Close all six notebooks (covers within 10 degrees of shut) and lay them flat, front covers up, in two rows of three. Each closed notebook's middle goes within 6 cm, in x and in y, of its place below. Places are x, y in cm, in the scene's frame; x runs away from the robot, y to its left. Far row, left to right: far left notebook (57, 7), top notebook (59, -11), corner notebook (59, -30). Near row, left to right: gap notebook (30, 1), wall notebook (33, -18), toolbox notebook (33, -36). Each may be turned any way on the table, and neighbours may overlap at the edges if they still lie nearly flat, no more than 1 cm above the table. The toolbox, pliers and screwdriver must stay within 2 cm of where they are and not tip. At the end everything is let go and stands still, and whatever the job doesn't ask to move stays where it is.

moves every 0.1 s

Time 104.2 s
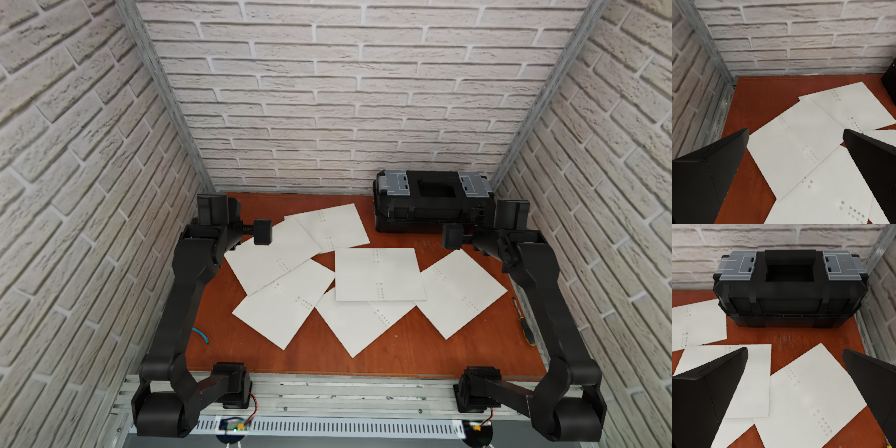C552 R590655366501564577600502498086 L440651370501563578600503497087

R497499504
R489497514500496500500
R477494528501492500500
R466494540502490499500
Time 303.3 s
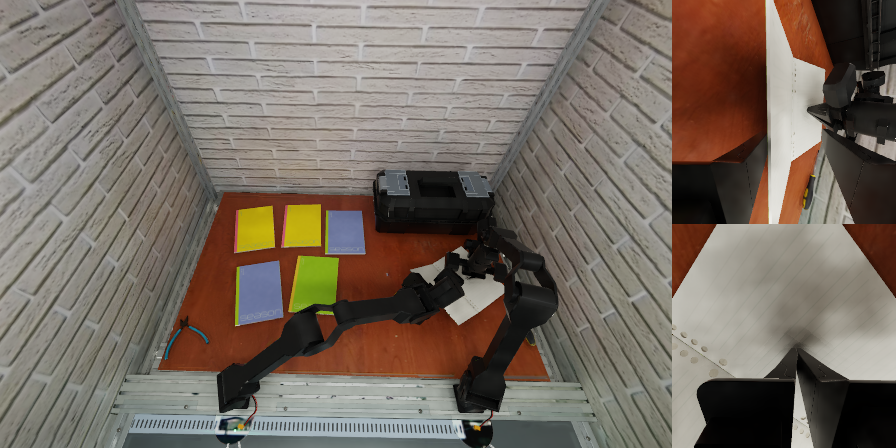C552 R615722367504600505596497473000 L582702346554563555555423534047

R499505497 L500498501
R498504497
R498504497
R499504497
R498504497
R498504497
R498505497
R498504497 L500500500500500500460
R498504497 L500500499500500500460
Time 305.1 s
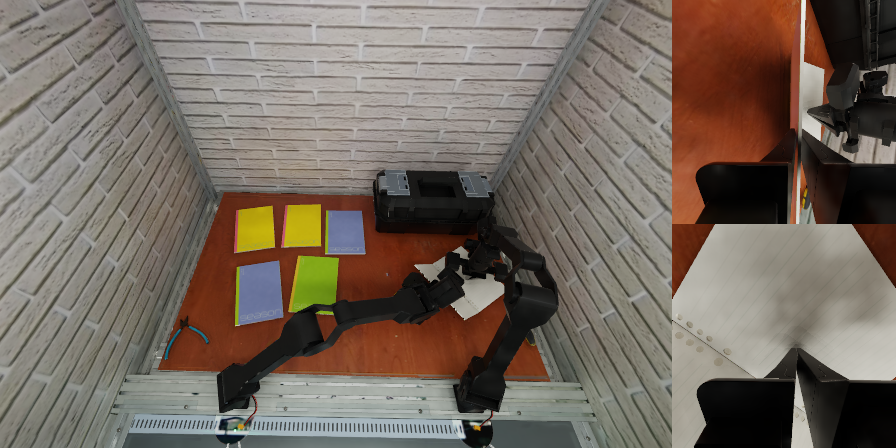C552 R614721365503600502596498473000 L582702346554563556555423534002

R500490502 L501498501498500503499
R497488502 L503494503497500505499
R497487503 L505491503497500504499
R497487504 L502493501498500502499
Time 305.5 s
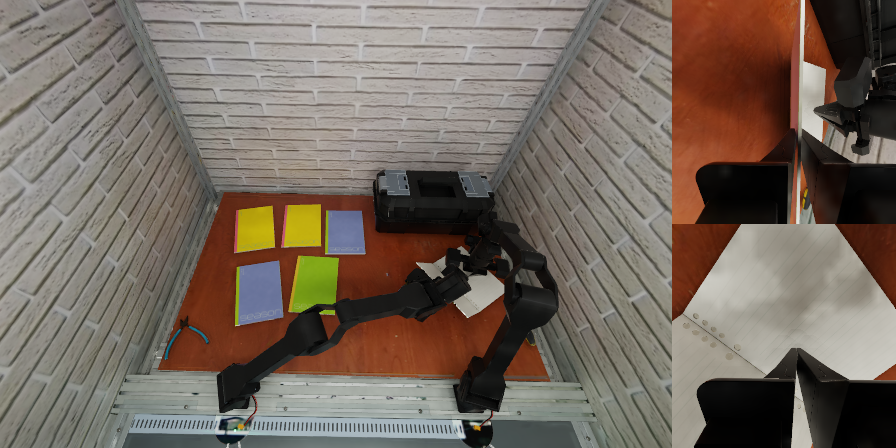C552 R614716366503600502596498473000 L583700347551567554558427536002

R497486504 L500493501
R497485503 L500491500
R496485503 L501488500
R497486503 L501488500
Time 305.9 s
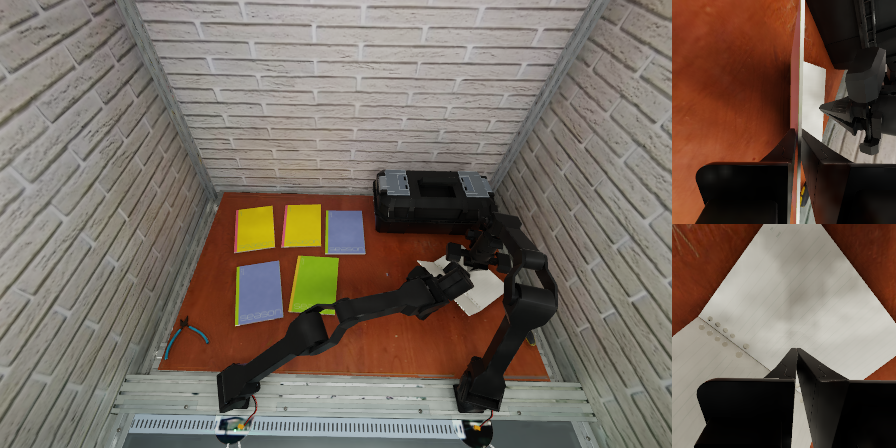C552 R613711368503600503596498473000 L583697347551568553559428536002

R498490503 L500492499
R500496501 L500496499
L500498500
L500499500
L500499500
L499499501
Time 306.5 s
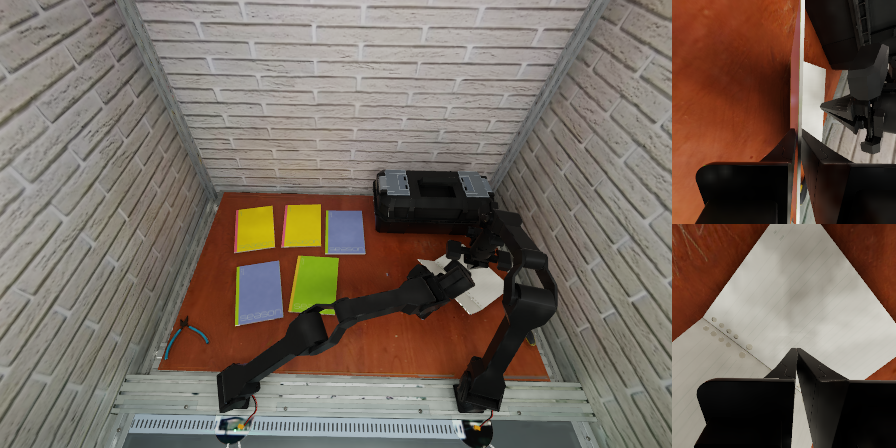C552 R612708368503600503596498473000 L583695347551568553559428536002

L494499502500501501499
L487495502
L479495504500502501499
L473495503500503501499
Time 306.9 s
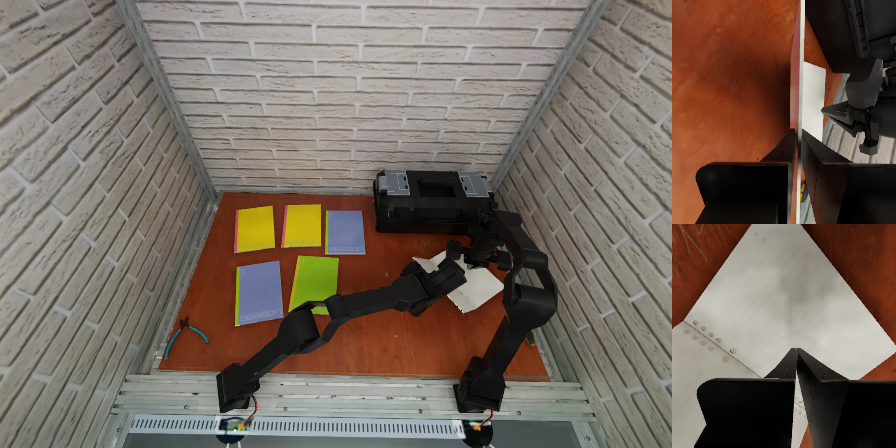C552 R612708368503600503596498473000 L577694348551568552560428535002

L469495502500503500499
L465498500500503500499
L463498499500504500499
L463500497500504501499
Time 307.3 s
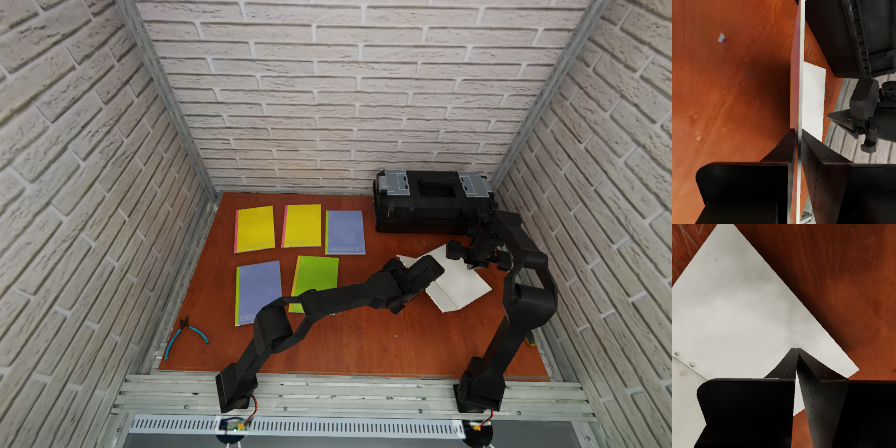C552 R612708368503600503596498473000 L563692348554569549562428533002

L466501496500503501499
L470502496500502500499
L477502496501502500499
L486502497
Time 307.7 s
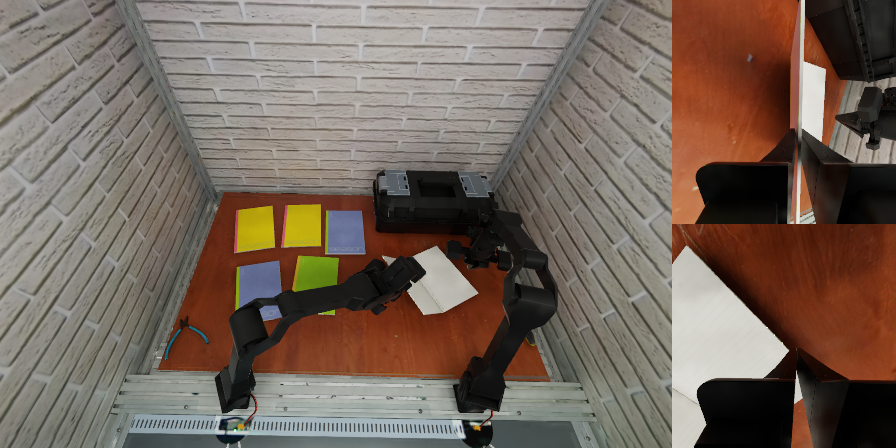C552 R612708368503600503596498473000 L552692347555569548563428531002

L494501498
hold
hold
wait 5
L493499504499501500499
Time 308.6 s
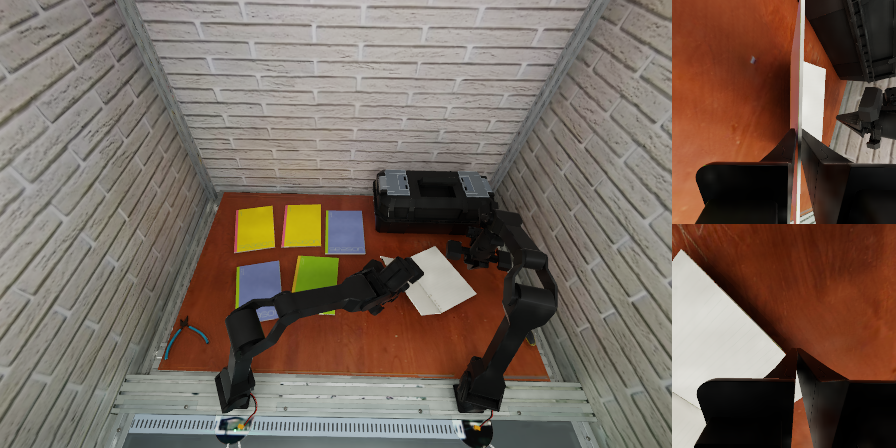C552 R612708368503600503596498473000 L551692347555568548563428530002

L473500510499503502499
L447500516499505504499
L425502516499506504499
L413503509499508503499
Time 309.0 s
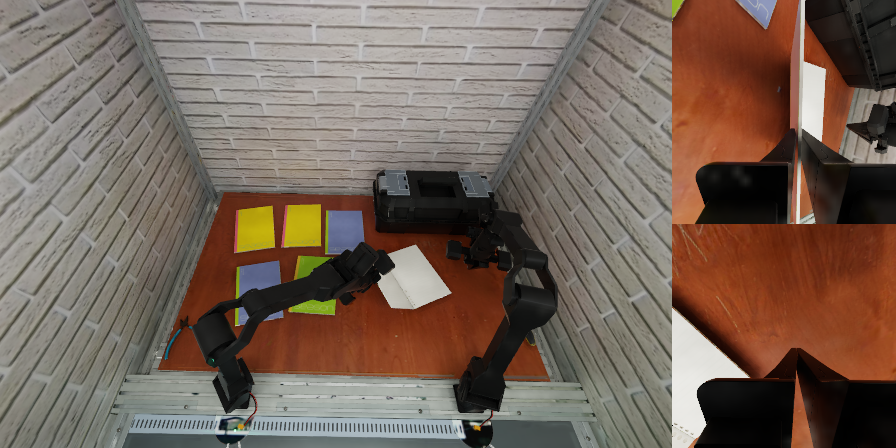C552 R612708368503600503596498473000 L528692353555571543567431527002

L411507498499508502499
L419510487500508500499
L433512481501508499499
L451510481502506498499
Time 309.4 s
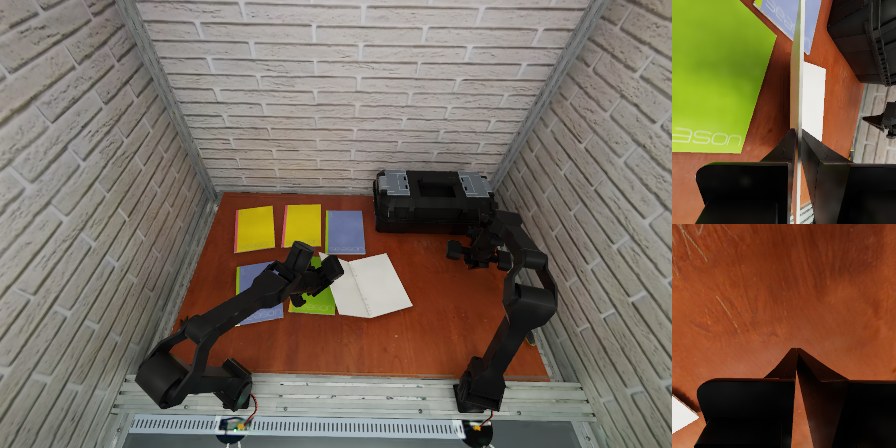C552 R612708368503600503596498473000 L498695348560571537569431520002

L472506486501504498499
L489504494
L498500499
hold
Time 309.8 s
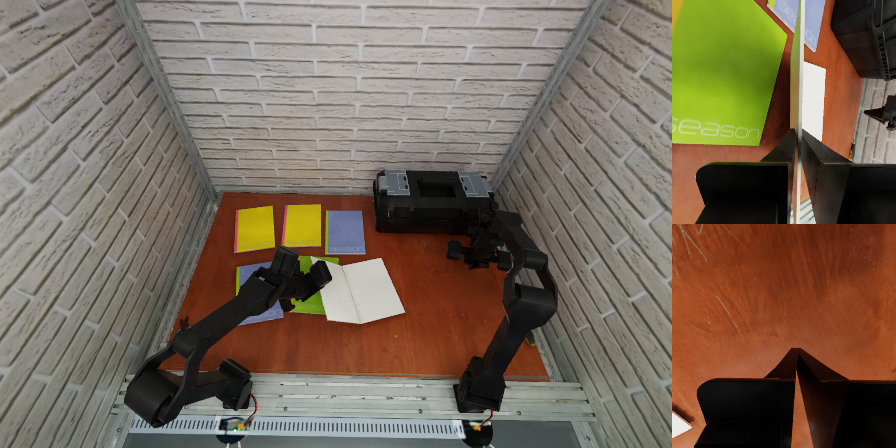C552 R612708368503600503596498473000 L493696346562569536568429518002

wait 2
R498496496 L500506500
R498492492 L500512500
R497491490 L500513499
R498493490 L500509500
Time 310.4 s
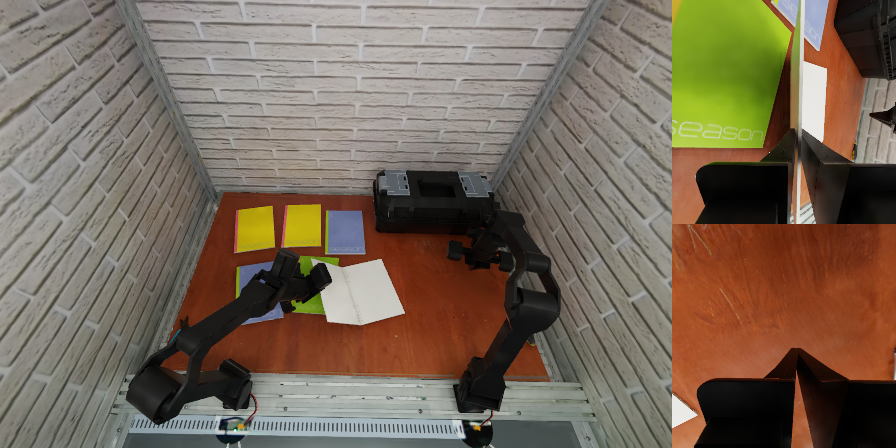C552 R611706366503600503596498473000 L493699346562569536568429518002

R498492490 L504502501499499505499
R497492489 L508496502497499511499
R497492489 L510492503497500512499
R498492489 L509493503496500512499
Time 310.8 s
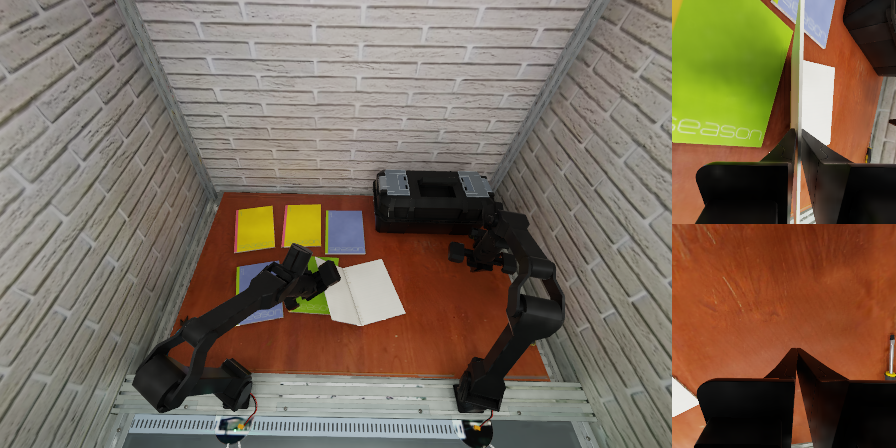C552 R610702362503600503596498473000 L496697347553578534577439520002

R498491489 L510494503496500512499
R498491489 L511493503497499512499
R497491489 L511494503497499512499
R497491489 L511495503496500512499
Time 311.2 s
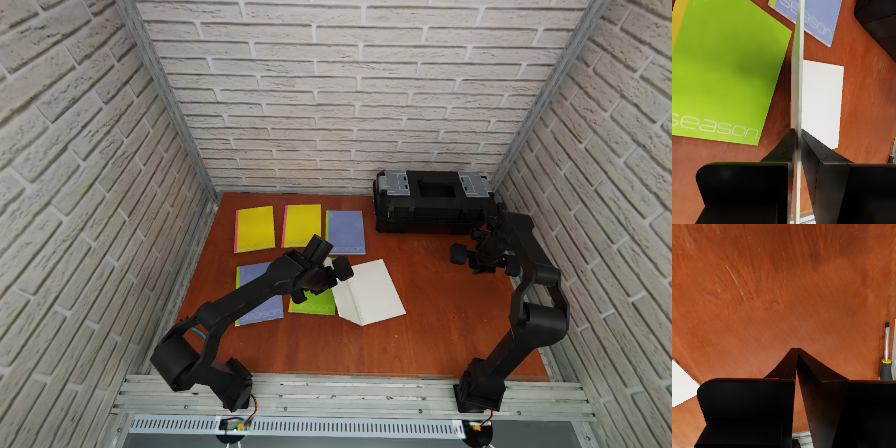C552 R609698358503600503596498473000 L501694348540587531585453522002

R498492488 L511495503496500512499
R498496492 L507497502498500508499
R499495494 L506499502498499507499
R498495492 L507499503497499509499
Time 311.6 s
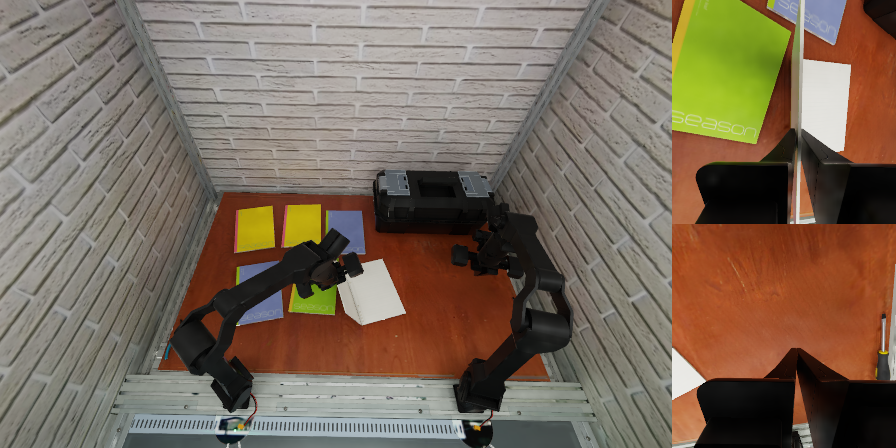C552 R609695354503600503596498473000 L504693349529592528590464523002

R498494491 L509497503497500510499
R498494492 L508498501497500509499
R499495493 L507499502498500508499
R499496494 L507500502498500507499
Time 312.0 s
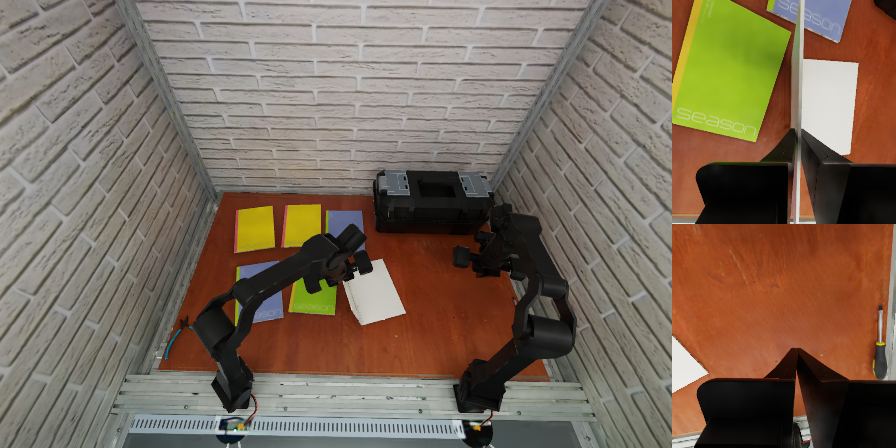C552 R608692352503600503596498473000 L508691350518595525594476524002

R499496494 L506500501498500506499
R499497495 L506500501498499506499
R498497495 L505501502498499506499
R499498495499501501500 L504501502498500505499
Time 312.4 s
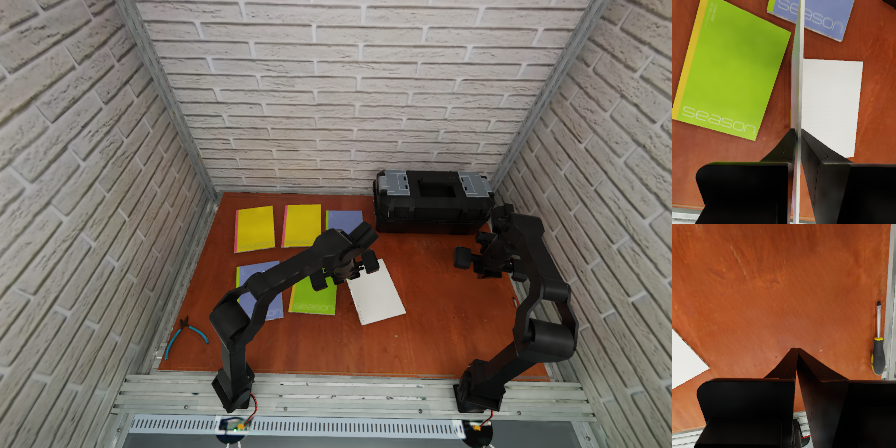C552 R608691350503600503596498473000 L510691351511597523595483525002

R499498497 L503502500498500504499
L503502500499500504499
L503501501499500504499
L503501501498500505499
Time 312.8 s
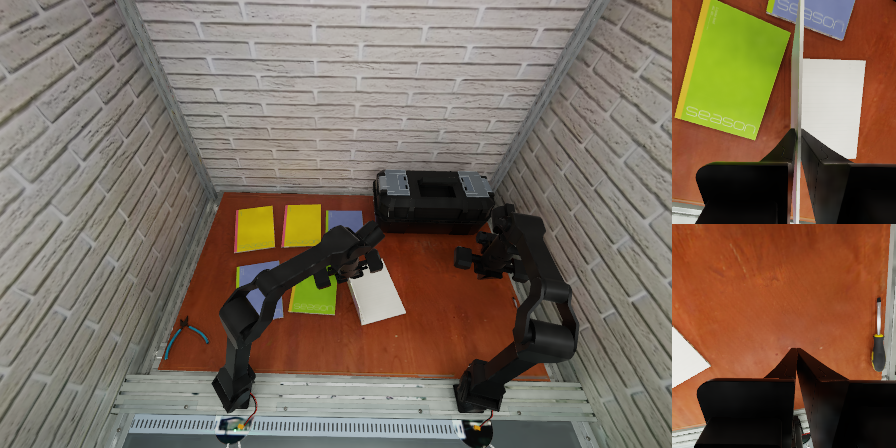C552 R607690349503600503596498472000 L512690351506597522596488525002

L504502501498500504499
L504501501499500504499
L503502501499500504499
L503502501499500504499
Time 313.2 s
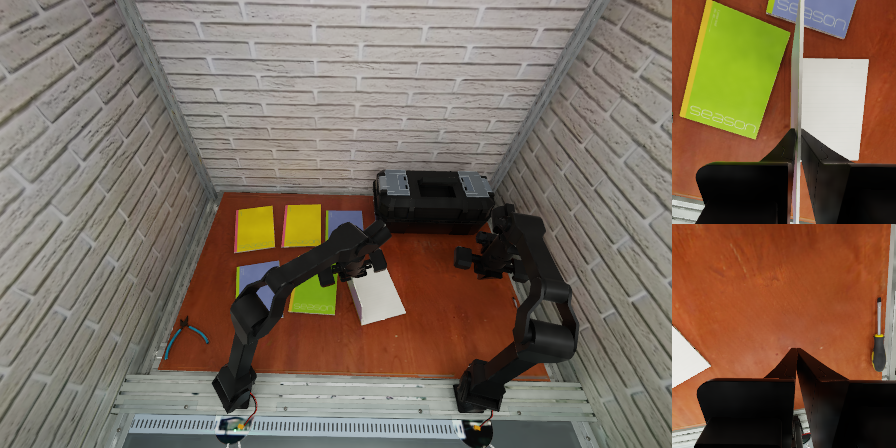C552 R607690349503600503596498472000 L513690352502598521597493525002

L504502501498499505499
L504502501498499505499
L503502501499500504499
L501502501
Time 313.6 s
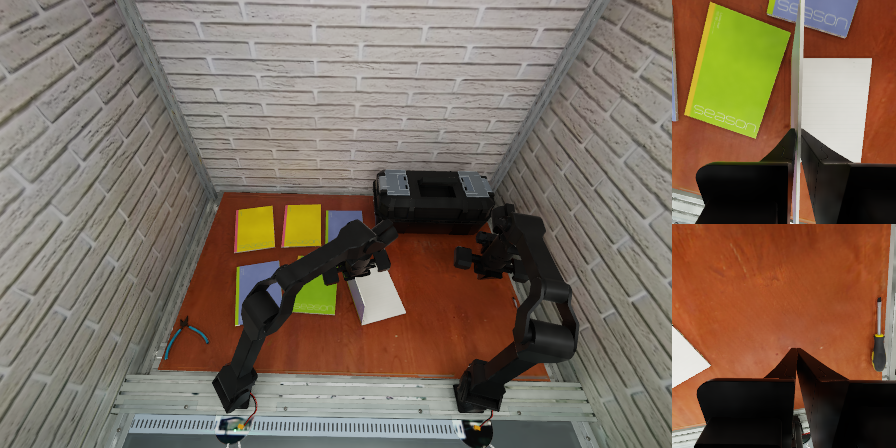C552 R607690349503600502596498472000 L515690352497598519597498526002

L500502500
hold
L499502500
L500502500
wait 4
R500500499500500500540 L499501500499499500540
R500500499500500500540 L499501500499500500540
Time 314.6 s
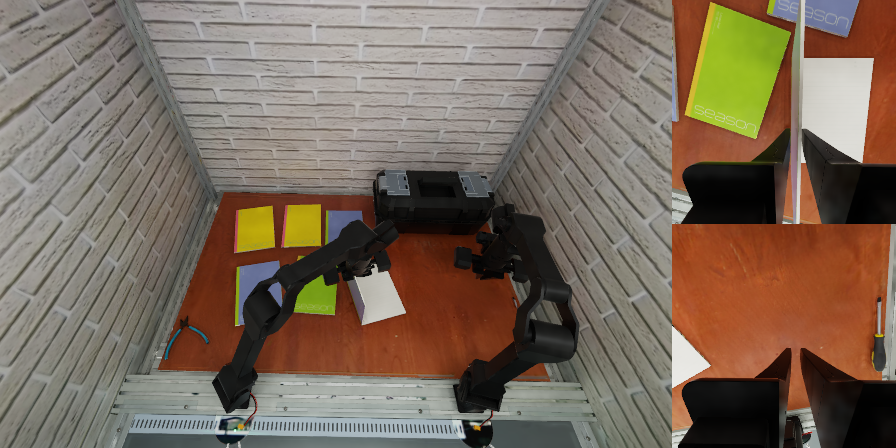C552 R607690349503600503596498472008 L515691352496598519597499526010

R500500500500500500539 L504498502501500501537
R500500500500500500518 L509491505504500501516
L511490506504500501500
L511490506504500500500
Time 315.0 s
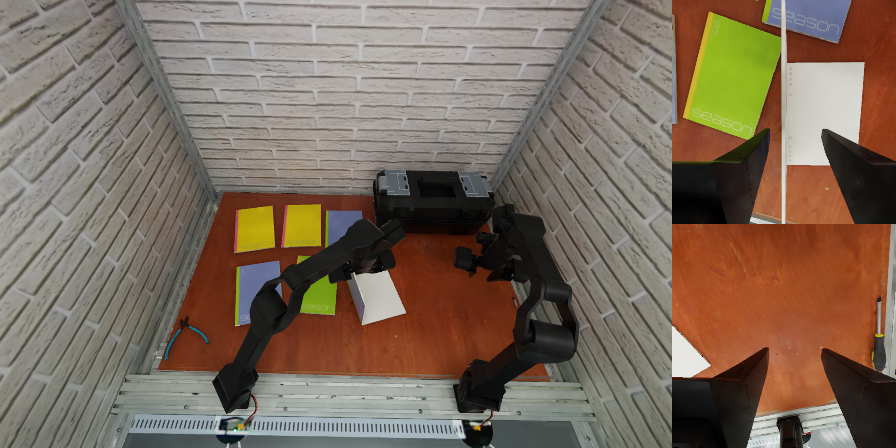C552 R607690349503600503596498472047 L518689353494597522597500525047

L507493505503499500500
L509497504502499499500
L512500503502500497500
L514501504503500497500
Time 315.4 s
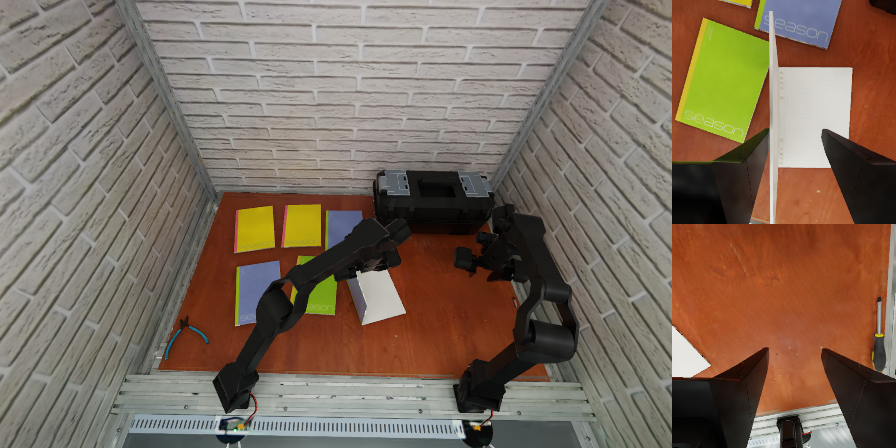C552 R607690349503600502596498472047 L522688355495597526597498526047

L515501505503500497500
L515501504502500497500
L511501504502500497500
L511502503502500497500
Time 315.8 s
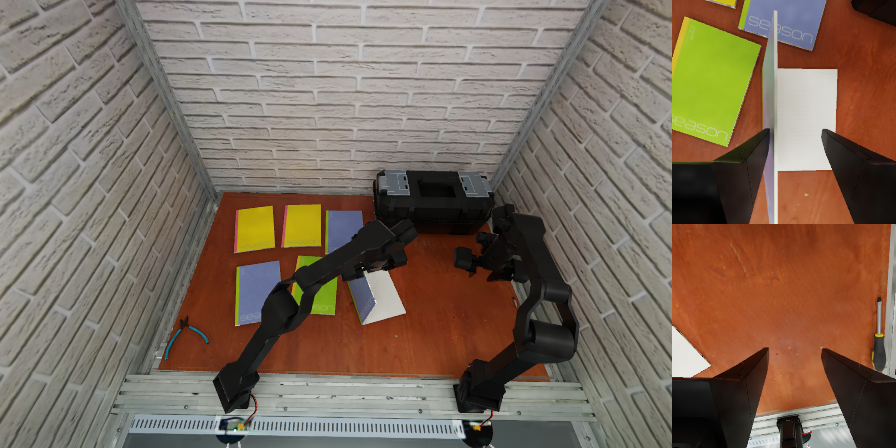C552 R607690349503600502596498472047 L527689357499596529597494525047

L512505504502500497500
L514505504502500497500
L514505504503500497500
L513504504503499496500
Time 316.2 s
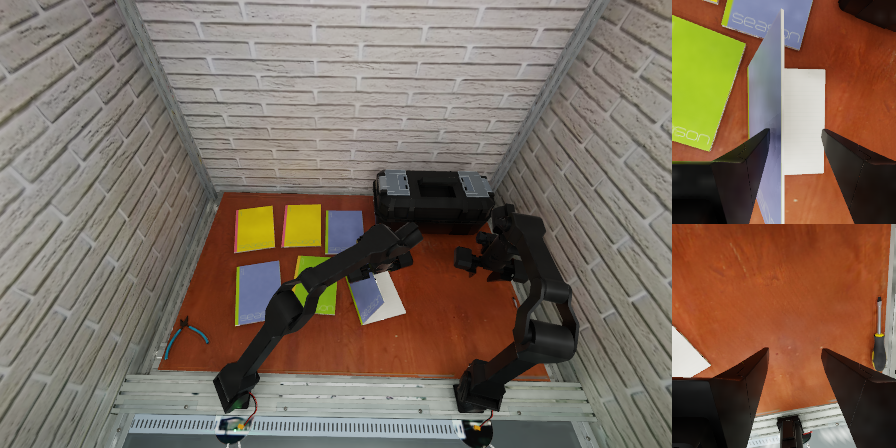C552 R607690349503600502596498472047 L532692358502595532596489525047

L511506504503499496500
L511508504502500497500
L512509503502500497500
L512508503503500496500
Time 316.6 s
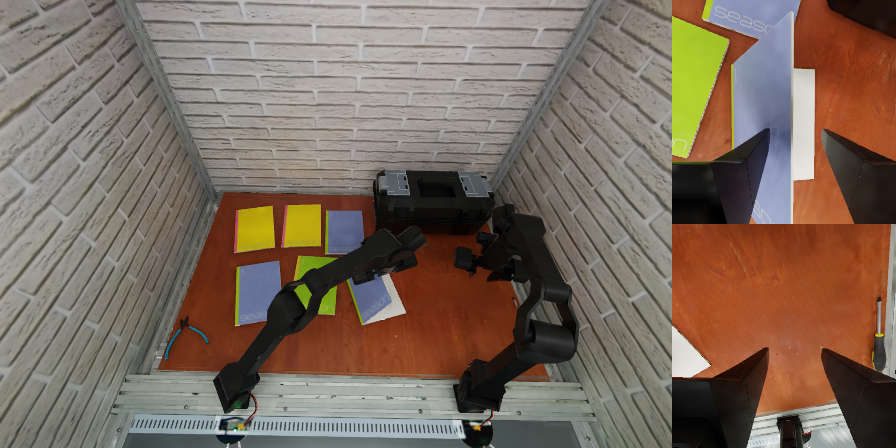C552 R607690349503600502596498472047 L537695359506594535596484525047

L509508503503499497500
L509508503502499497500
L510508503502500496500
L509511503502500497500
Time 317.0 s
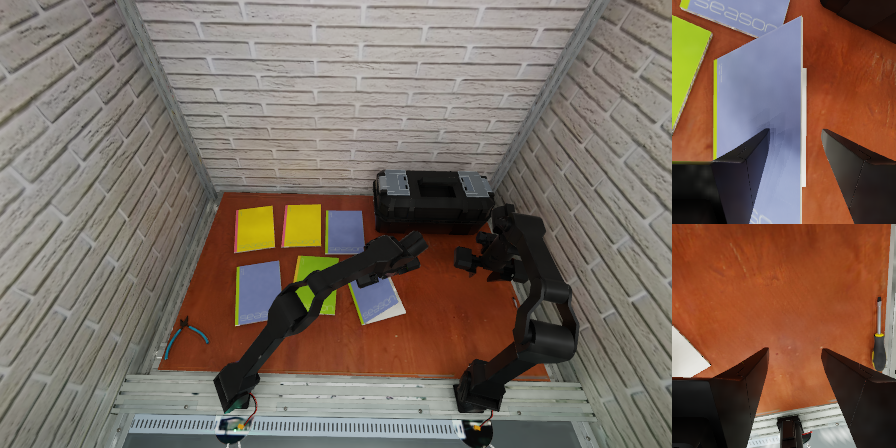C552 R607690349503600502596498472047 L541700360510592538595479525047

L509511503503500497500
L507507502503499497500
L506510502502499497500
L507510502502500496500
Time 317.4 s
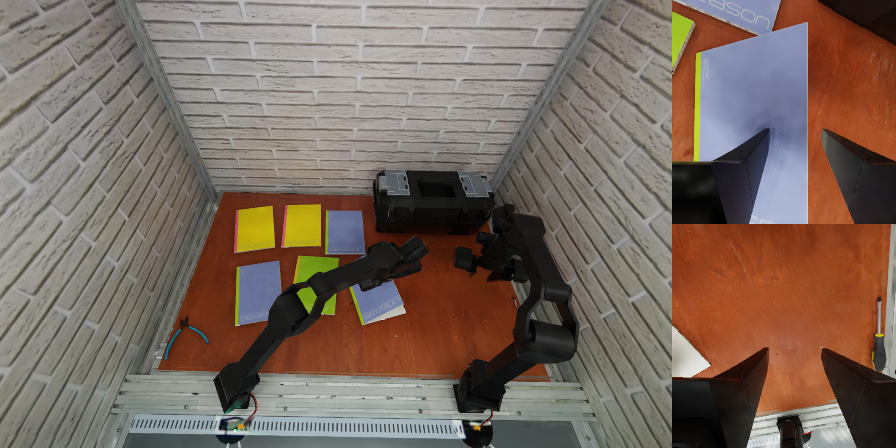C552 R607690349503600502596498472047 L543704361513590541594475525047

L508511502503500496500
L508511503503500497500
L506508502502500497500
L505509501
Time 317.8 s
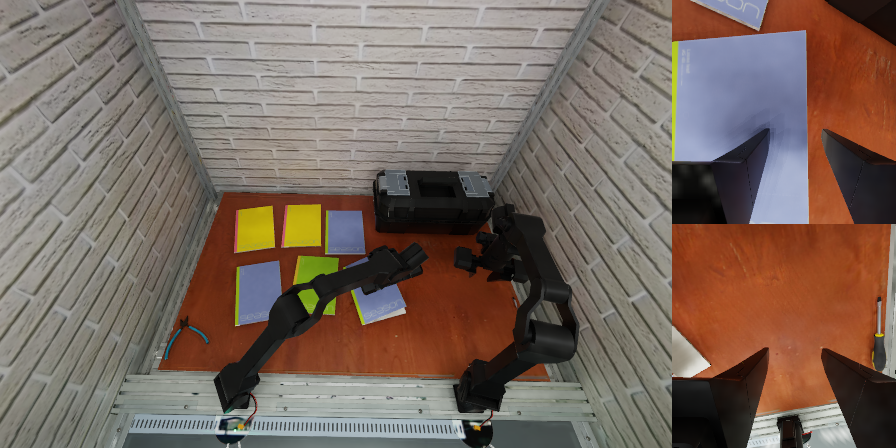C552 R607690349503600502596498472047 L546709361517588544593471523047

L504511502
L504513502
L504513501
L504513501501499500500
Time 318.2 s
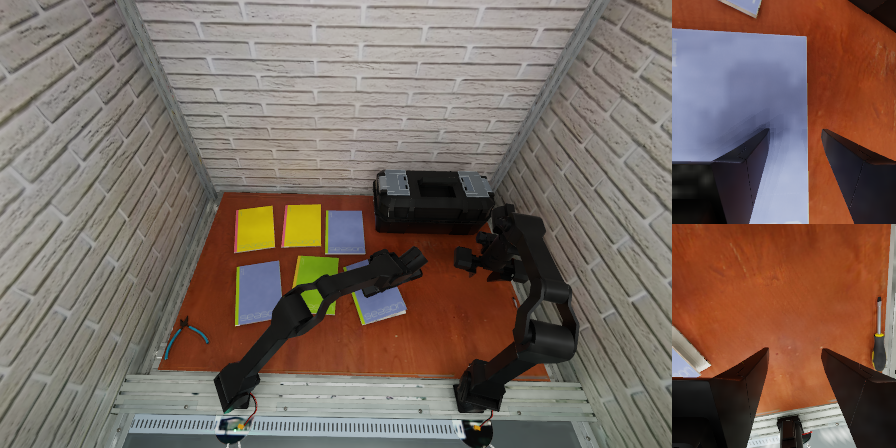C552 R607690349503600502596498472047 L547714362517588544592470524047

L503506501
L501505501
L501506500
L501508500
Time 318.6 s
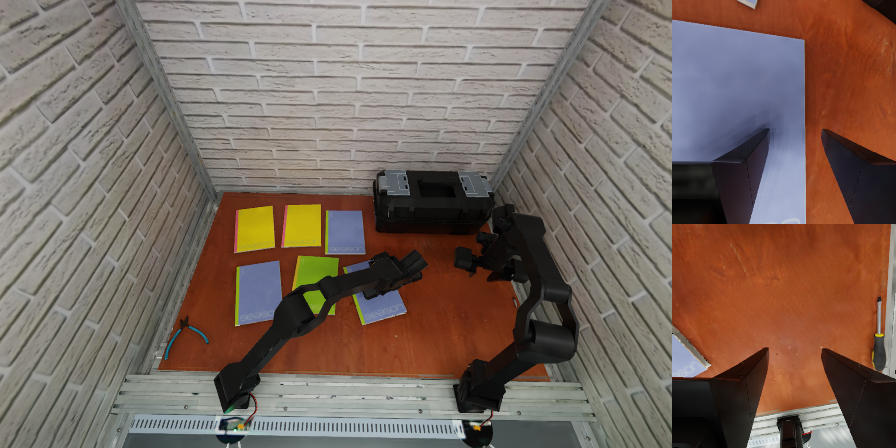C552 R607690349503600502596498472047 L548716362517588545592470524047

L501508500
L500507501
L500501501
L500496500
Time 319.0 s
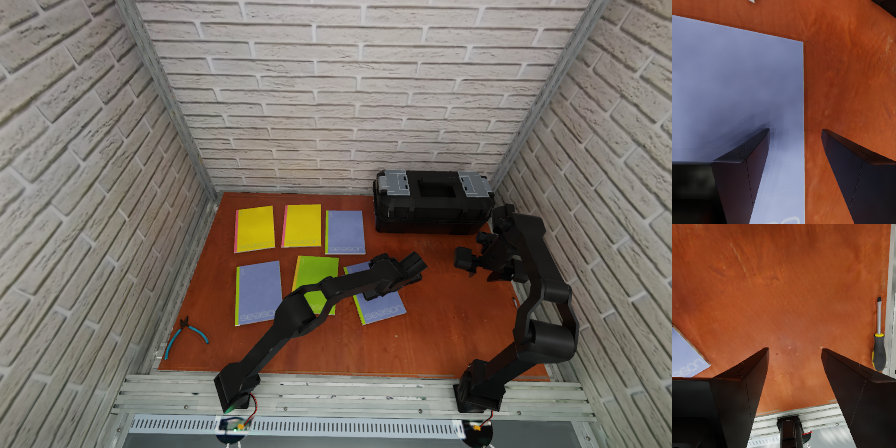C552 R607690349503600502596498472047 L548718362517588545592470524047

L500495500
L501495500
L502493501
L501493500
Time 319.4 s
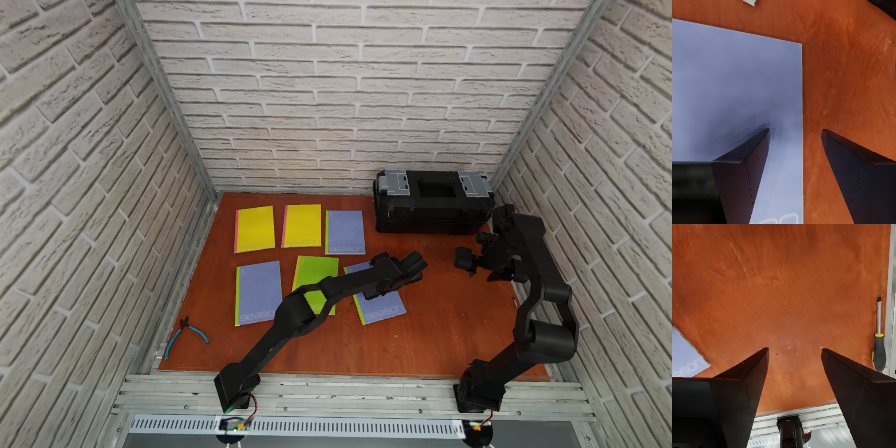C552 R607690349503600502596498472047 L548717362516588545592470524047

L500494500
L500493501
L501493500
L501493500
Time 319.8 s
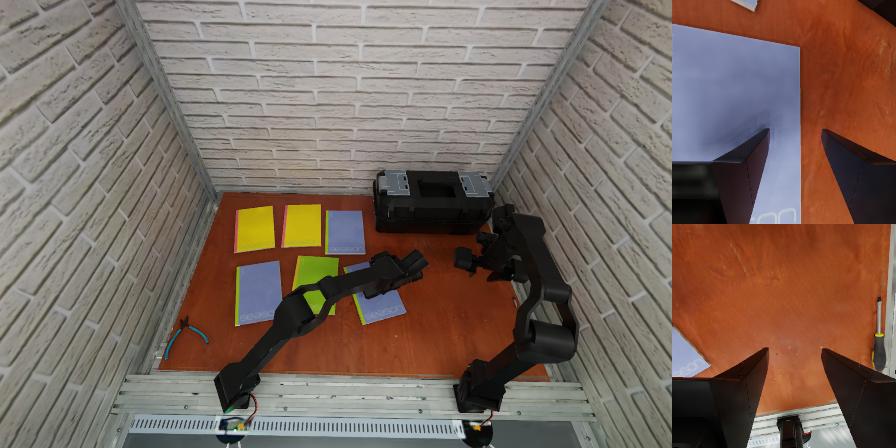C552 R607690349503600502596498472047 L548715362516588545592470524047

L501493501
L501493500
L500493501
L500494501
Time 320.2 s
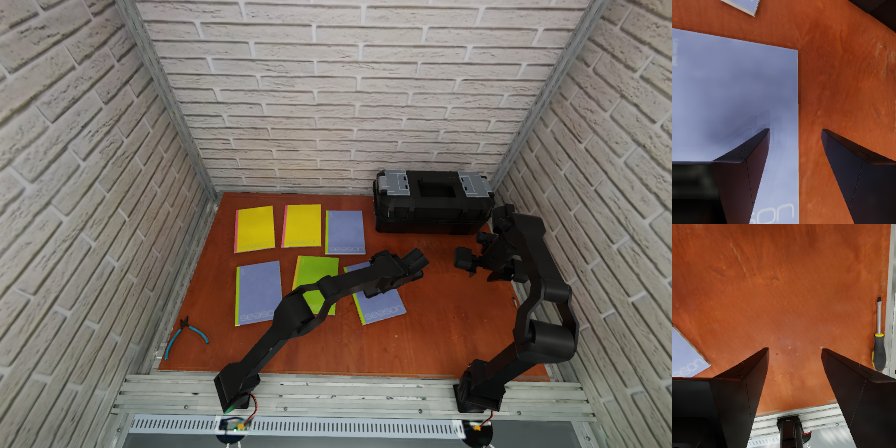C552 R607690349503600502596498472047 L548714362516588545592470524047

L501494501
L501497500
hold
L501498501
hold
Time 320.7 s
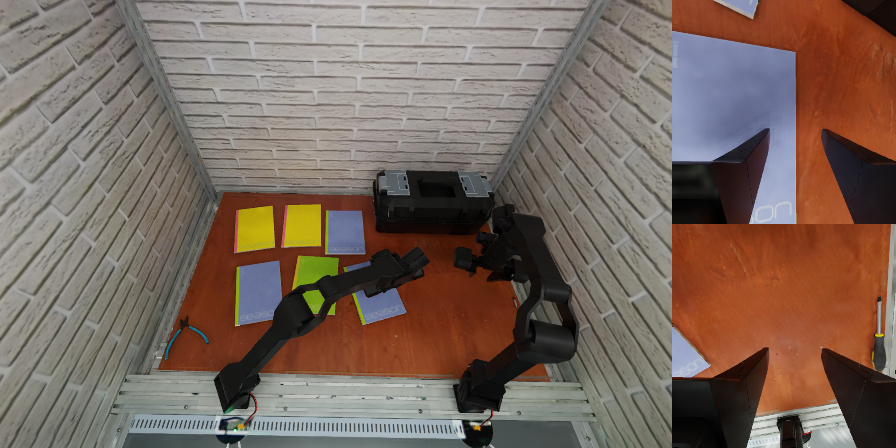C552 R607690349503600502596498472047 L548713362517588545592470524047

hold
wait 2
L499498499500501500500
L496495498500504501500
L492492495499509503500
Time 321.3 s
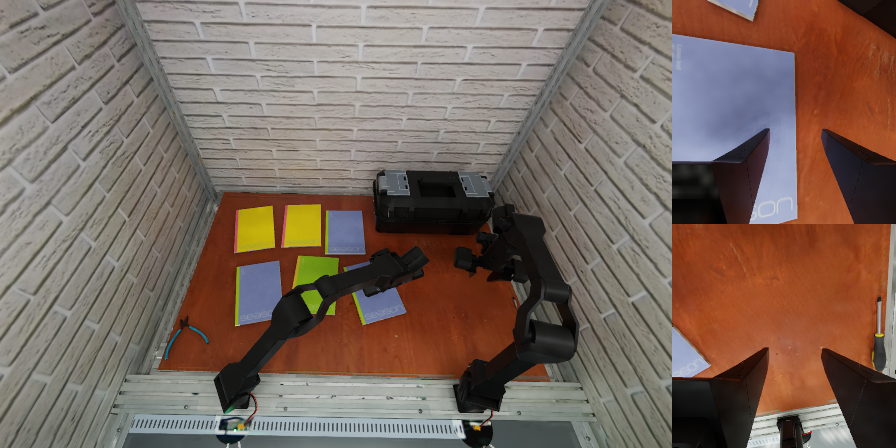C552 R607690349503600502596498472047 L547711361518588544593470521047

L488487493499513505500
L485483491500516507500
L483480488501519508500
L479479486501522508500
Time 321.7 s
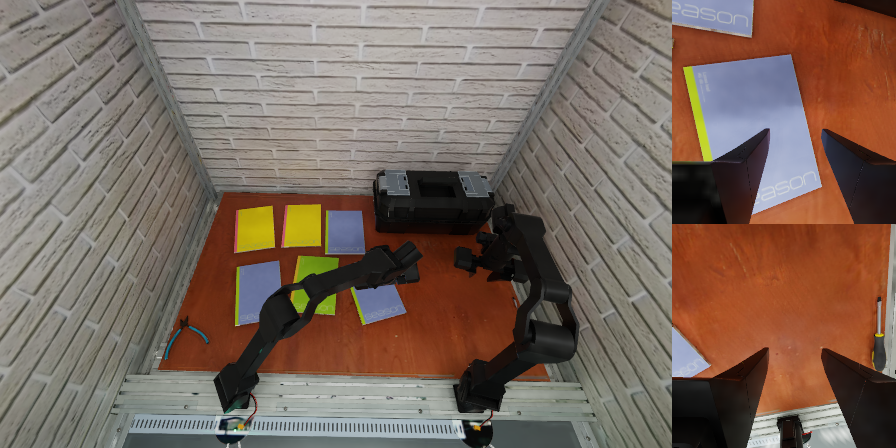C552 R607690349503600503596498472047 L542704358520590540598479498047

L476479484501524508500
L475478482501526508500
L474478480501527508500
L473480479502527507500
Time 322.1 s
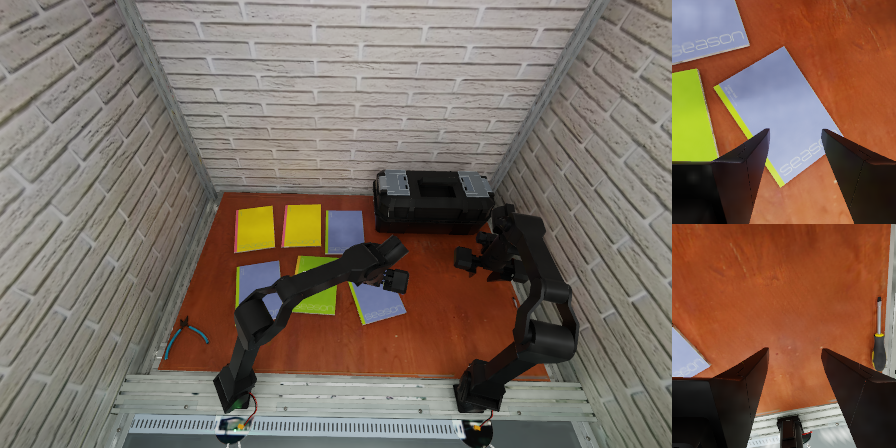C552 R607690349503600503596498472047 L532694350525591533592489463047

L473483479502526507500
L474484479503525506500
L475487480503524505500
L478489481502522504500
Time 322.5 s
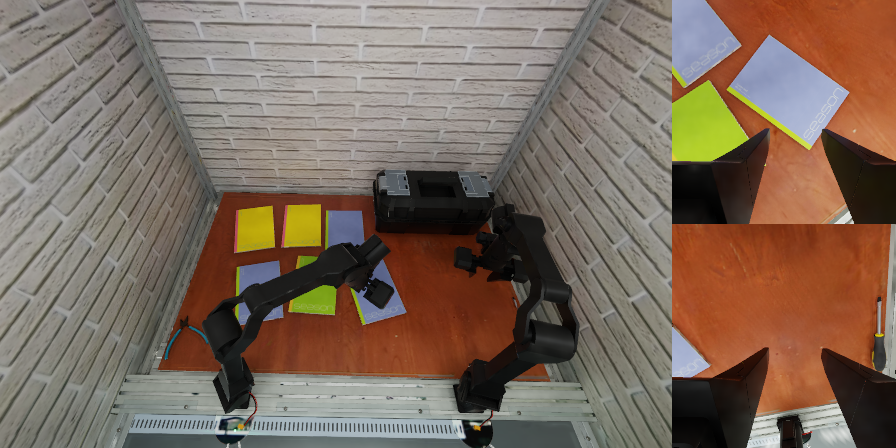C552 R607690349503600503596498472047 L523688343528592528577496436047

L481491483502519504500
L484494486502515503500
L488496489502512502500
L493499493501507501500
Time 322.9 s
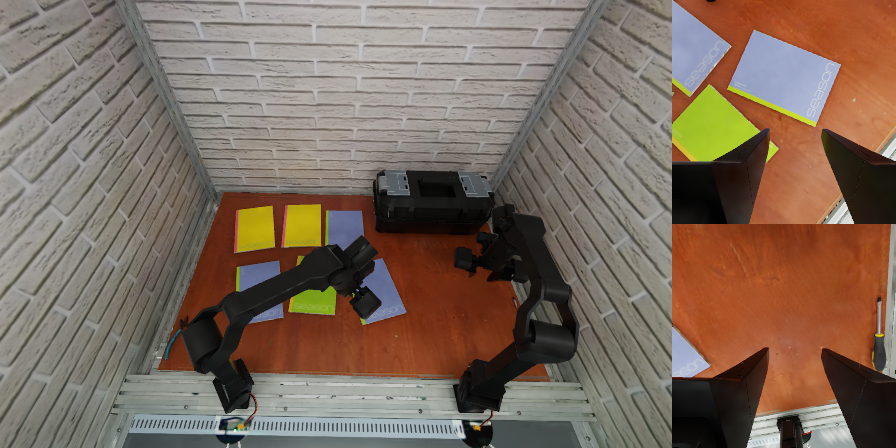C552 R607690349503600503596498472047 L516685337530592524560501420047

L497500498
hold
hold
hold
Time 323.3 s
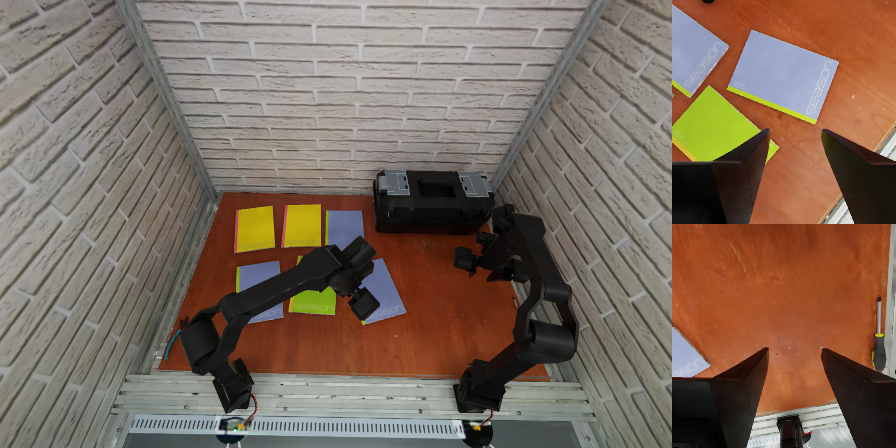C552 R607690349503600503596498472047 L515685337531592523559501419047

hold
hold
hold
hold
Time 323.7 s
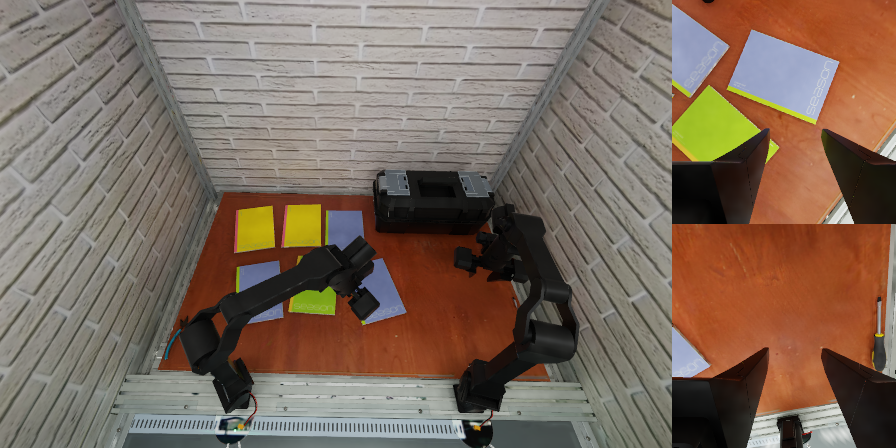C552 R607690349503600503596498472047 L515685337531592523559501419047

hold
hold
hold
hold
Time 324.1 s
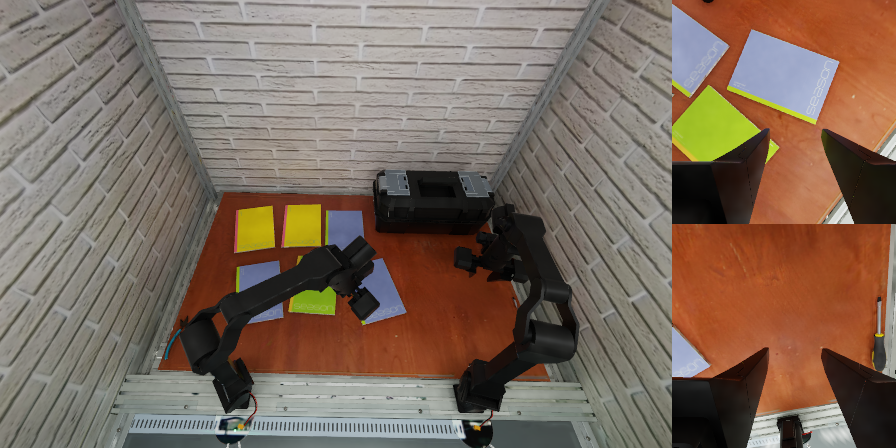C552 R607690349503600503596498472047 L515685337531592523559501419047

hold
hold
hold
hold
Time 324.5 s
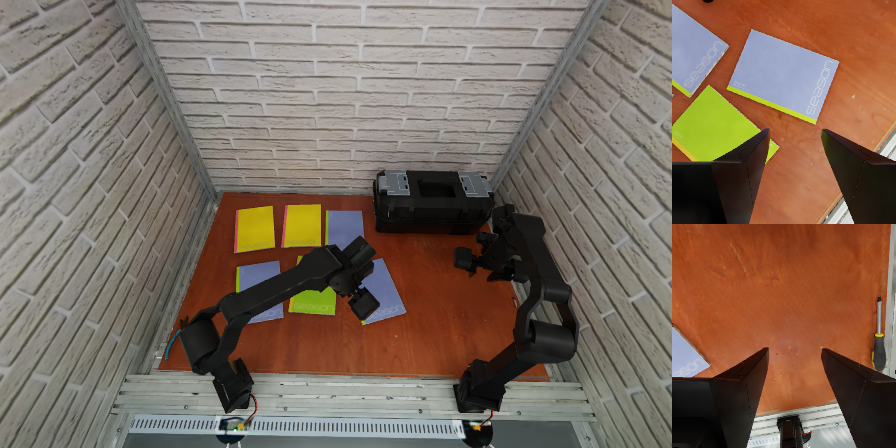C552 R607690349503600503596498472047 L515685337531592523559501419047

done
